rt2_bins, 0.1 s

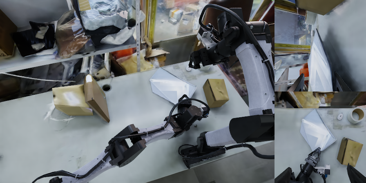R 280 -352 312, 46 3 -89, 2 -100 -2, 92. L 266 -343 44, 81 -51 -30, -37 -4 -93, 49. Camera -103 32 798, 54 -16 -83, -28 -96 0

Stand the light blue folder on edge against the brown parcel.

0 128 128 128 128 128 128 0 130 127 128 128 128 128 123
